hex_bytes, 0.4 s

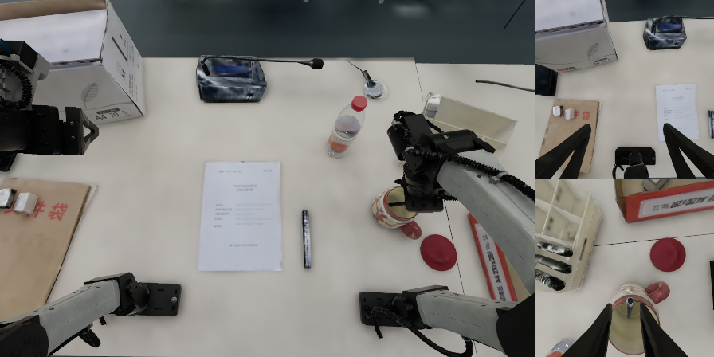R 347 610 175, 46 89 -1, -10 4 -99, 36. L -340 405 232, 1 88 48, 100 1 -4, 94. Camera 728, 0 94 34, 100 0 0

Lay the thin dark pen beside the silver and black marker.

8008008008008008009EE800800800800800800000
